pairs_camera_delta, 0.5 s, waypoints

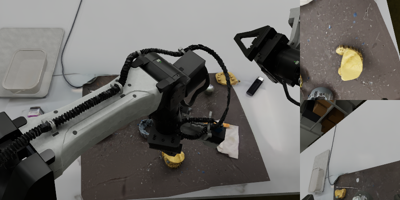R 215 -114 571, -46 -46 76, 70 34 63, 79. L 56 97 612, 21 58 79, -28 81 -52, 52. Camera 702, 0 -51 -86

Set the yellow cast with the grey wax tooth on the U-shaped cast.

done
